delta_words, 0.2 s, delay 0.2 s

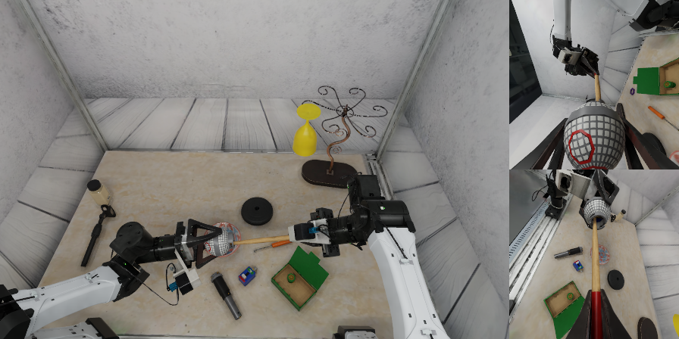R 91 614 331, -81 56 17, -9 -41 91, 12. L -89 627 327, 99 -8 10, 10 99 -14, 64. Camera 895, 0 75 66, 100 1 0

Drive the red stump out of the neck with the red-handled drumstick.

R right 2 down 2 away 1 cw 1 tipright 1 close 12 L left 26 down 6 near 4 tipnear 1 close 11
